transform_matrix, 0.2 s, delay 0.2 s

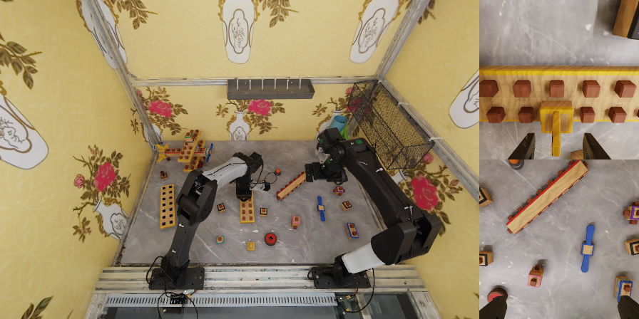R 300 -244 240, 26 0 -96, 0 -100 0, 88. L 331 51 62, -1 1 -100, -100 -1 1, 39. Camera -141 58 882, 65 1 -76, 0 -100 -2
right matrix: 0.965 0.000 0.262 0.300 0.000 -1.000 0.003 -0.244 0.262 -0.003 -0.965 0.240; gripper: 0.088
left matrix: 0.014 -1.000 -0.012 0.331 -1.000 -0.014 0.011 0.051 -0.011 0.011 -1.000 0.062; gripper: 0.039

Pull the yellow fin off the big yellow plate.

right matrix: 0.966 0.001 0.260 0.299 0.000 -1.000 0.003 -0.244 0.260 -0.003 -0.966 0.240
left matrix: 0.017 -1.000 -0.001 0.335 -1.000 -0.017 0.004 0.050 -0.004 0.001 -1.000 0.047; gripper: 0.038
